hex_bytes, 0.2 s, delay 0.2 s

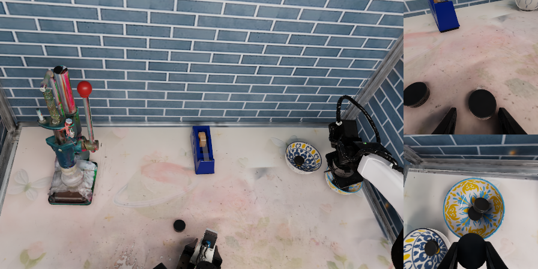R 539 773 538, 46 81 35, 30 22 -93, 33. L 136 871 329, 29 41 86, 95 1 -32, 52. Camera 888, 11 77 63, 99 -14 0

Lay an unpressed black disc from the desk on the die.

800800800800800800CB77FD7FB8458147F8804758
